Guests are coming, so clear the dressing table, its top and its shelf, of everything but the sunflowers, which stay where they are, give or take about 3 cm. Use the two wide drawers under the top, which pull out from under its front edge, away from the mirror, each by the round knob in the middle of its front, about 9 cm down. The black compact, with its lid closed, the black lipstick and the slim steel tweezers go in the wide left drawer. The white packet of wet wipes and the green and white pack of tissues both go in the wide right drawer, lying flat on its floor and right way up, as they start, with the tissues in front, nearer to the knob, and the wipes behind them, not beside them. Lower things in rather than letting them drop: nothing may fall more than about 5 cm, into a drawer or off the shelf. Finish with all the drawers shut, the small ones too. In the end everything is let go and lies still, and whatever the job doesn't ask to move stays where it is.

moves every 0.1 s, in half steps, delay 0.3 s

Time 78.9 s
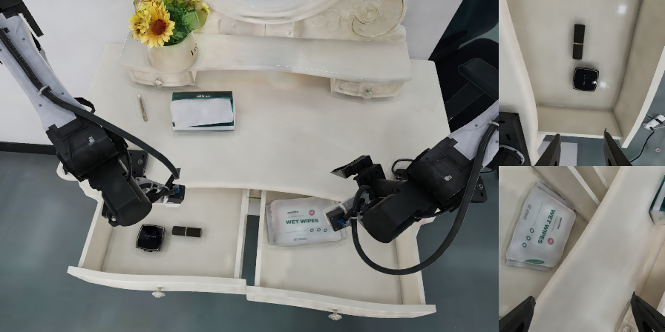C562 R545672324455579541461441571091 L439676317499600501501501400039

R452488506458508499500
R448492506458504499500
R443494509456502501500
R437498516456504501500
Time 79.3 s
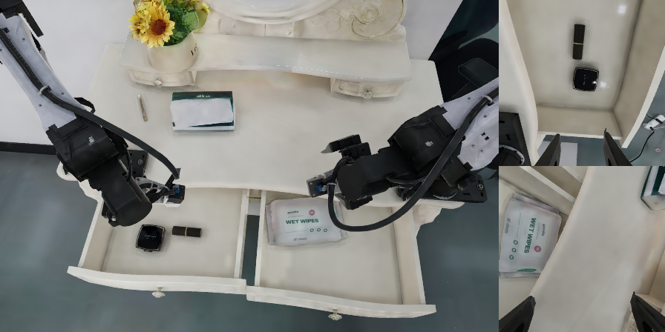C562 R539667333459582539475449582091 L439676317499600501501501400039

R453504496462496499500
R449508496464492500500
R440506505462492503500
R428504519460496505500
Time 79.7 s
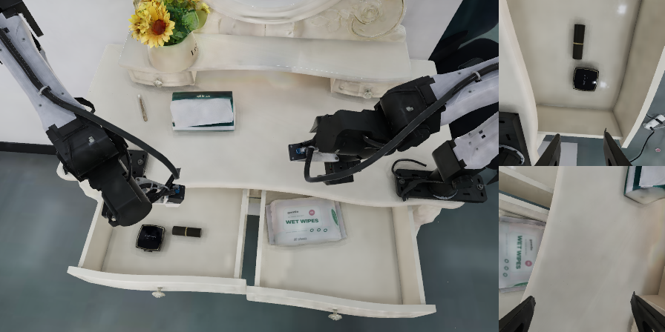C562 R531663342460585534488458590091 L439676317499600501501501400039

R438506504464492504500
R436510504465488506500
R433510510465486508500
R422510524465486510500
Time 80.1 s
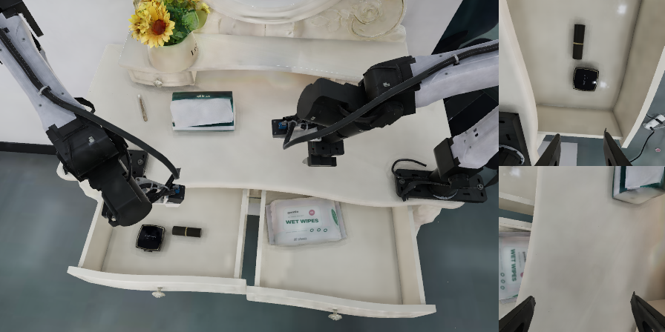C562 R524662350462587530496466594091 L439676317499600501501501400039

R435510508467484508500
R432512506467482510500
R427514513467482512500
R421516526467482512500
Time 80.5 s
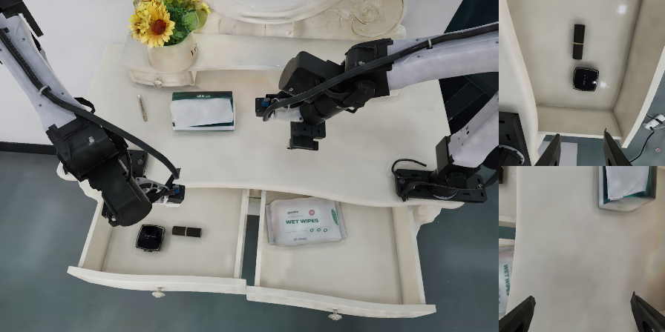C562 R517661359461589526501473596091 L439676317499600501501501400039

R433514510471482512500
R433512510471480514500
R425510515470480516500
R421514528468482516500
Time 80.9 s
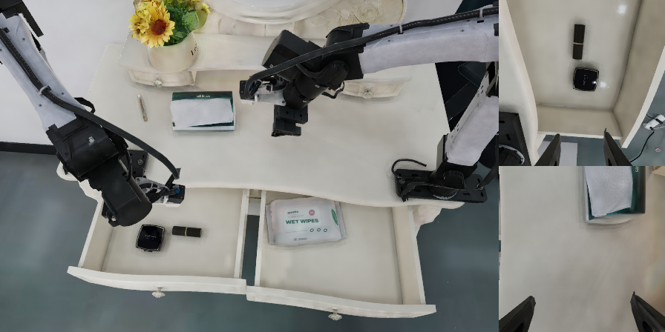C562 R509663368460589520503479598091 L439676317499600501501501400039

R433516514469482512500
R442516503471480512500
R445512497473480513500
R449512498473482513500
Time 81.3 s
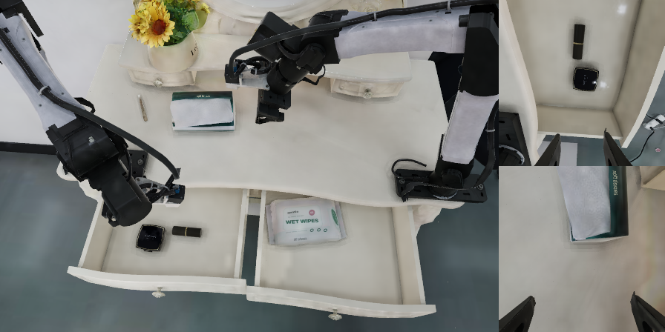C562 R500663377457589516505485599091 L439676317499600501501501400039

R455516496475482511500
R459516491475482509500
R462514487477482509500
R466514486477482511500
